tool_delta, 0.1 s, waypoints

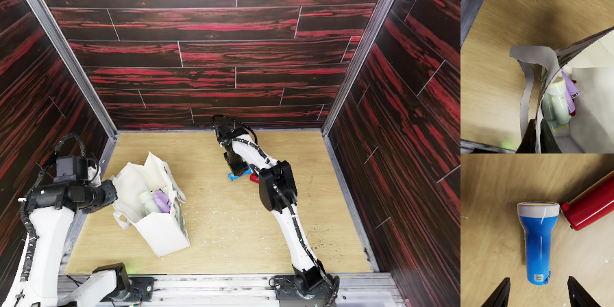R 23 814 567, 8 99 15, 43 10 -90, 59. L -387 652 348, 3 88 48, 90 -23 37, 4. Camera 886, -1 78 63, 100 1 0

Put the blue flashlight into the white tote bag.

R494498547500500499501 L500500500501500500496
